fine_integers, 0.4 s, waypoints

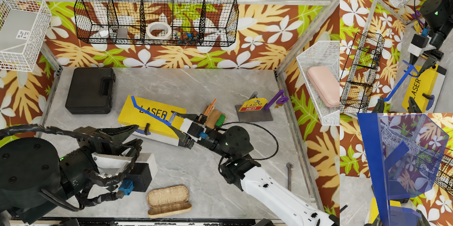R 317 -12 308, 45 89 9, 80 -45 39, 37. L 200 61 477, 65 -65 -40, -65 -19 -74, 28. Camera 66 -2 834, 46 -1 -89, 1 -100 1
31660,-1172,30760,-13447,-12475,-18854,3740,19956,6122,47705,-16666,19426,-16776,2753

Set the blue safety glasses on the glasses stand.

30228,-1662,36033,-12625,-9756,-19416,2630,21667,3799,47475,-18873,18364,-16572,2758
